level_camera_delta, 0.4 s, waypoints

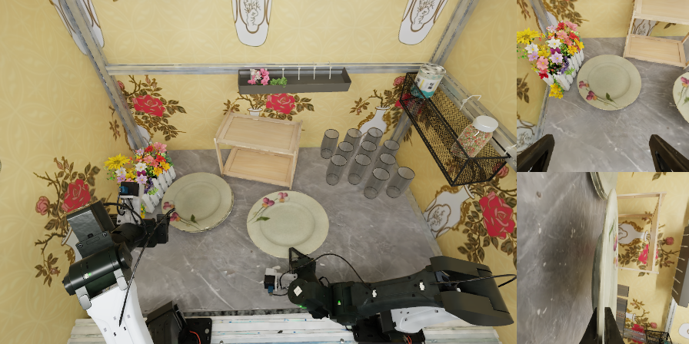R 95 763 313, -28 31 91, -6 -95 30, 4. L -281 567 323, 2 61 79, 100 -1 -2, 90. Camera 887, -1 77 64, 100 1 0

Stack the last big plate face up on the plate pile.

R441464501507476512496 L500500500500500500501
